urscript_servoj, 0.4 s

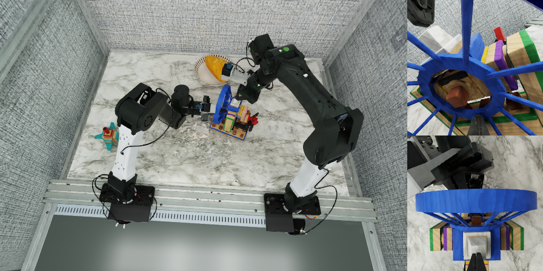R joints 25 101 100 -71 -20 -43, 326 -87 217, 11 42 -90, 95 -32 -3, 0. L joints -28 126 55 68 64 34, 333 -45 112, -4 -100 -3, -86 5 -51, 0. Camera -173 11 865, 46 3 -89, 6 -100 0
servoj([0.4313, 1.7658, 1.7455, -1.2451, -0.3444, -0.7450]) # right
rq_move(255) # right
servoj([-0.4834, 2.2067, 0.9551, 1.1931, 1.1163, 0.5882]) # left
rq_move(255) # left

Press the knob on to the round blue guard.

servoj([0.4355, 1.7517, 1.7082, -1.2067, -0.3468, -0.7392]) # right
